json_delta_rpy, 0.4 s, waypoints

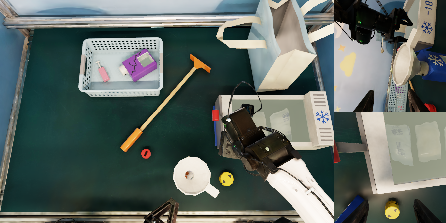R 266 -202 130, 25 -6 -97, -16 -99 2, 64. L 99 -7 205, 83 -56 -5, -17 -16 -97, 48. Camera 150 -1 853, 29 1 -96, 0 -100 -1

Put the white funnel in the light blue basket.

{"right": {"position": {"x": -0.1, "y": 0.0, "z": 0.0}}, "left": {"position": {"x": -22.9, "y": -45.1, "z": -17.6}, "rotation": {"roll": 6.2, "pitch": -8.1, "yaw": -3.9}, "grip": 0.52}}
